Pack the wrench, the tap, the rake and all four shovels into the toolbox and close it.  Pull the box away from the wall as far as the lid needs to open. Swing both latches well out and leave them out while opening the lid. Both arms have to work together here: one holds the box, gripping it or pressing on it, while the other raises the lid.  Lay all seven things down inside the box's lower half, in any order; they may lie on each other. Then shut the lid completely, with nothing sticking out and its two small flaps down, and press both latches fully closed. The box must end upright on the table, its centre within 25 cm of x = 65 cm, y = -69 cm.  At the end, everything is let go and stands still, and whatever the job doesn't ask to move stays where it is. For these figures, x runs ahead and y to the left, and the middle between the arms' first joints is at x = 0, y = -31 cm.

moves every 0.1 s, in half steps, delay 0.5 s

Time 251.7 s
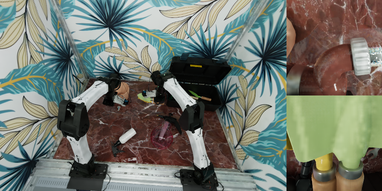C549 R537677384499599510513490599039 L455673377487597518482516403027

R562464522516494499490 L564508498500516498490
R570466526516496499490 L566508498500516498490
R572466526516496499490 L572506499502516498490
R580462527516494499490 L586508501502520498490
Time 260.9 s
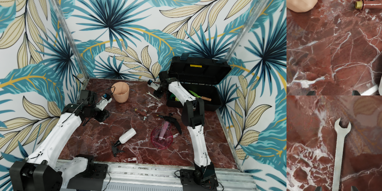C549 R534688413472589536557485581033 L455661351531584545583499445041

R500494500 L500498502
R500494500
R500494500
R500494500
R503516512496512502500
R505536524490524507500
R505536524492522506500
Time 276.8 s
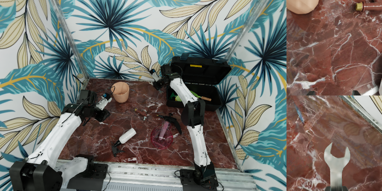C549 R530672422462578550575494566013 L455661352531583546583499445041

R577450489510512505490
R576426495518512507490
R577426489518512505490
R568428498518512503490
R584430503518516501490
R597430510518518501490
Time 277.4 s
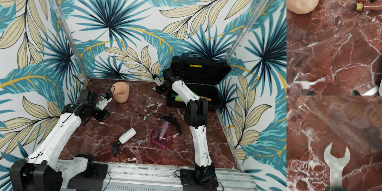C549 R539681416465583543578499563013 L455661352531583546583499445041

R611430507518520499490
R593430510520518497490
R597430514520520497490
R609434515520522493490
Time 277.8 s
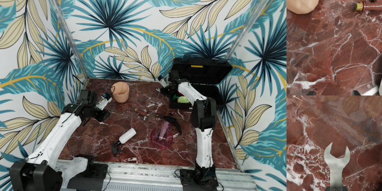C549 R547680412465583544580502560013 L455661352531583546583499445041

R637436513515530491490
R633438512515528487490
R633442512513528481490
R659446510512534475490
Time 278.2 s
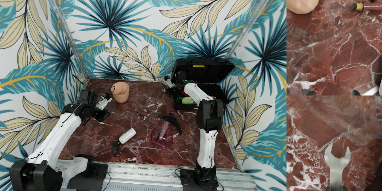C549 R554679410465582545583505556013 L455661352531583546583499445041

R657448510512532473490
R655450510512532471490
R653452508512530469490
R651452509512530467490
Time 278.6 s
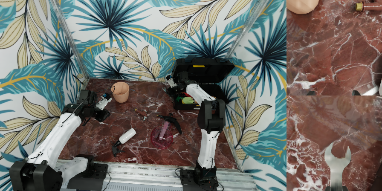C549 R555678410459579546583511554013 L455661352531583546583499445041

R651452509512530467490
R651454509512528465490
R649454509512528465490
R649454509512528465490
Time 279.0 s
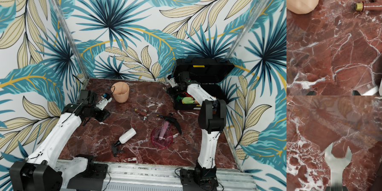C549 R556677411458578547584514553013 L455661352531583546583499445041

R649454509512528465490
R649454509512528465490
R649454509512528465490
R649456509512528465490
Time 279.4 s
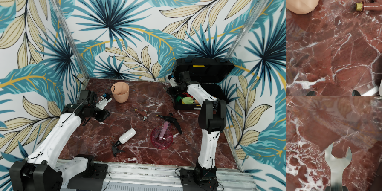C549 R556677411457577547584515552013 L455661352531583546583499445041

R649456509512528465490
R500500500500500500490
hold
R508498501
R512498503
R512498503
R512498503
R512498501
R510498501
R510498501
R510498501
R510498501
R510498501
R508498501
R508498501
R498482500500502498526
R486464499500502498526
R477438491500500500520
R449414481500496504500
R436402466499492508500
R431394456499492508500
R435418460497490510500
R442450466495492510500
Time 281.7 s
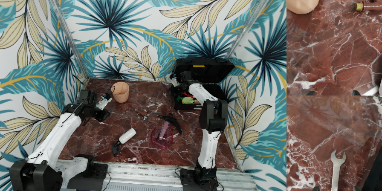C549 R562675412464579550587510548038 L455661352531583546583499445041

R446480471493492510500
R446496475491492511500
R447494479493492510500
R445492481495492510500
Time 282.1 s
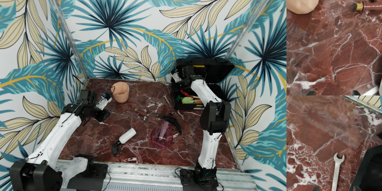C549 R560662411465578552587507548038 L455661352531583546583499445041

R451490485497492510500
R465488490499494508500
R482488495500496508500
R496490500
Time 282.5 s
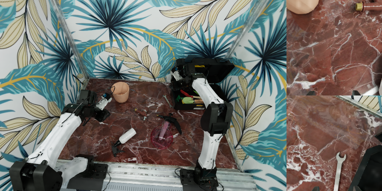C549 R560660409465579551587508548038 L455661352531583546583499445041

R498492502
R502494502
R504494502
R504494504
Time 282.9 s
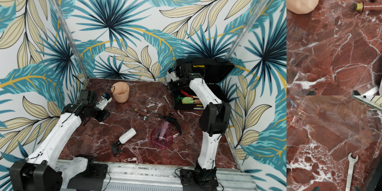C549 R554660407461578548585512551038 L455661352531583546583499445041

R504496504
hold
hold
hold
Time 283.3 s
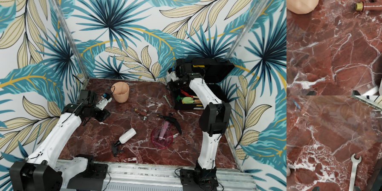C549 R553660407459578547585514551038 L455661352531583546583499445041

R504514502499510486462
R508528500498522474462
R516542499496532464484
R514552497493536458500
R520558497493538456500
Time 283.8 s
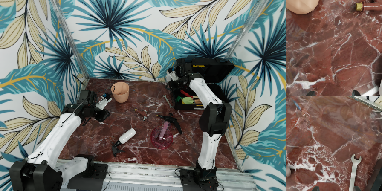C549 R553659407459578548585514551038 L455661352531583546583499445041

R530566498491542452500
R536576496489544453500
R538586496487546451500
R538596494485546449500
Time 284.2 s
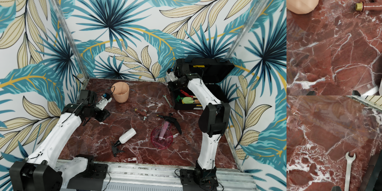C549 R553661407472581551590503543000 L455661352531583546583499445041

R538596494485546447500
R537588490485544447500
R537580488487544447500
R539578486487544447500
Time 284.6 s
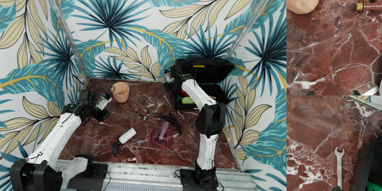C549 R554664407496584555595487528000 L455661352531583546583499445041

R541578481487546445500
R543582477484544443500
R546582471482544441500
R554586469483536449500
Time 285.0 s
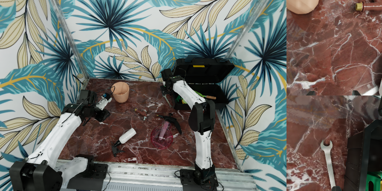C549 R556673408522584550594469511000 L455661352531583546583499445041

R562588468483528455500
R568588468484518465500
R567586480486510471500
R551572487489506477500
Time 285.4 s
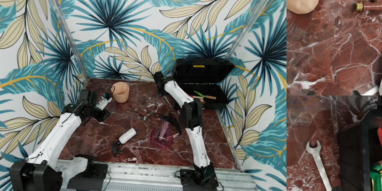C549 R557681410545579542588453494000 L455661352531583546583499445041

R538534498497504482500
R524522502501502484500
R520536495497500484500
R519548489495500484500
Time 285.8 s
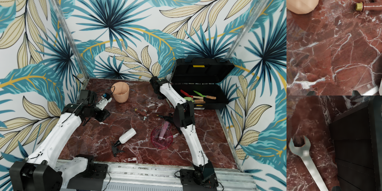C549 R562693407558575532581442490000 L455661352531583546583499445041

R519552489493500484500
R517536491495500484500
R518524493495500484500
R505526486491500489500
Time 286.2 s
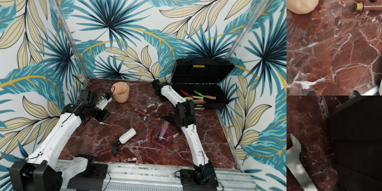C549 R565696408559574532580442487000 L455661352531583546583499445041

R491526479489500491500
R476526475488498497500
R462530472486496503500
R454540467483494511500
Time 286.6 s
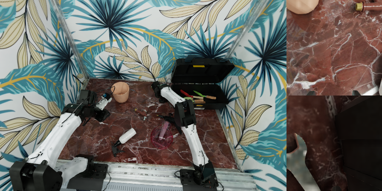C549 R565700409558574533581442486000 L455661352531583546583499445041

R452542465483494517500
R452534465485496521500
R454524465485496523500
R462484470489496521500
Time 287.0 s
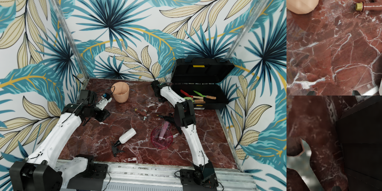C549 R562698409556575535583445486000 L455661352531583546583499445041

R468454472491496519500
R478438467491492523532
R484426463492490529532
R487434455488484535521
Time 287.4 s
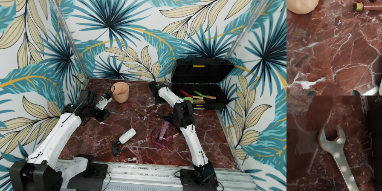C549 R554701407545583533589455491000 L455661352531583546583499445041

R489448457488482539500
R492470460487482541500
R492484462487480541500
R490500473488484529500
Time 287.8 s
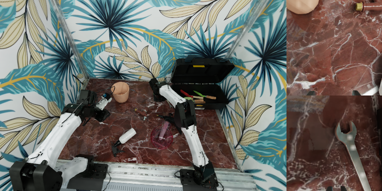C549 R549693404531589533595469494031 L455661352531583546583499445041

R489510481491488515500
R491516491494494504500
R497522488492496499500
R501522488492496497500
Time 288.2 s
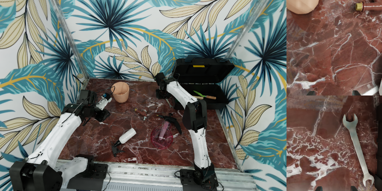C549 R547681399507594533600492502031 L455661352531583546583499445041

R503522488492498495500
R505522488494498494500
R505520488494500494500
R505518490494500494500
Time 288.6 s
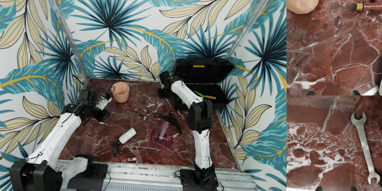C549 R546679399498595532600500505031 L455661352531583546583499445041

R502508496
R500506498
R500506500
R500504502
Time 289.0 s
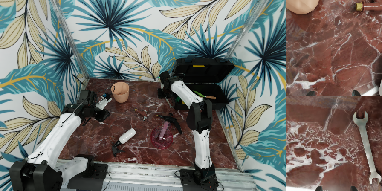C549 R546681397498595531600500506031 L455661352531583546583499445041

R500504502
R500504504
R500504504
R500502504
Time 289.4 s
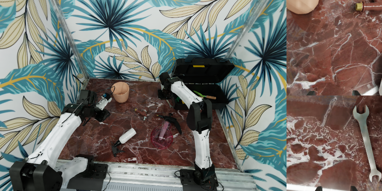C549 R546681397499596529600499506031 L455661352531583546583499445041

hold
hold
hold
hold
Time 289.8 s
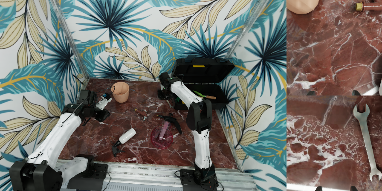C549 R546682397499596529600499506031 L455661352531583546583499445041

hold
R508508507503504488469
R517516515506510474469
R523522521510514463487
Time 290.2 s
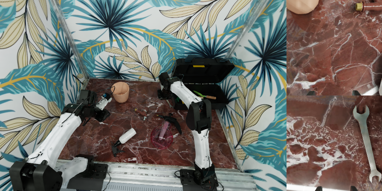C549 R546682397500596529600498506031 L455661352531583546583499445041

R529528520511516457500
R535526522511518455500
R542520525513520453500
R544516527515522451500
R546514523515522451500
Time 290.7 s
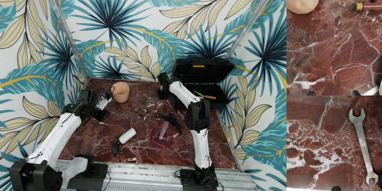C549 R547684399509594532599489504000 L455661352531583546583499445041

R550518523515522451500
R554520525515522451500
R562520526511518457500
R568520526510516465500
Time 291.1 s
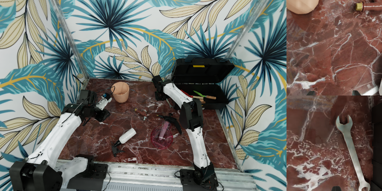C549 R550689403531588535595468497000 L455661352531583546583499445041

R570516524506512474500
R566512526507510480500
R560508526507508484500
R543502519505506490500
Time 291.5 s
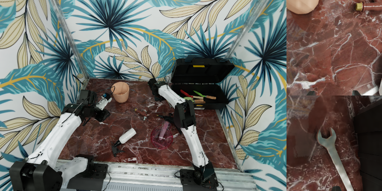C549 R555694408551577538585450487000 L455661352531583546583499445041

R525498512505504492500
R521506509504502494500
R518514507504502496500
R518516505
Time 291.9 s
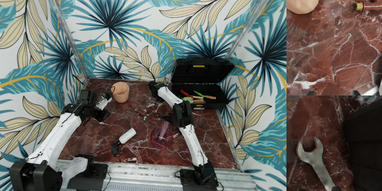C549 R562698410560571536579441484000 L455661352531583546583499445041

R522520503
R520516503
R522518503
R520520501
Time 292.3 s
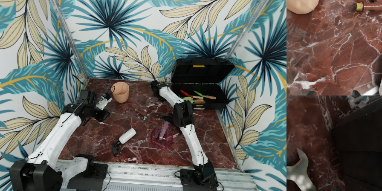C549 R564698412562570537578441482000 L455661352531583546583499445041

R518520501
R516524499
R514522497
R514522495
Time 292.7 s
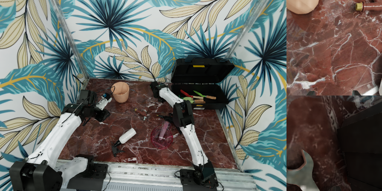C549 R564701412562569537578440482000 L455661352531583546583499445041

R512522495
R512522493
R512522493
R512522493
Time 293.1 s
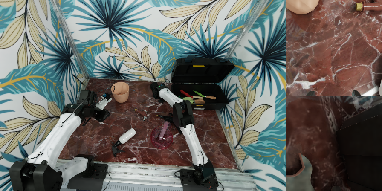C549 R565701413563567539577439481000 L455661352531583546583499445041

R510522493494502504500
R507520492494502504500
R507518492492502502500
R507520492492502502500
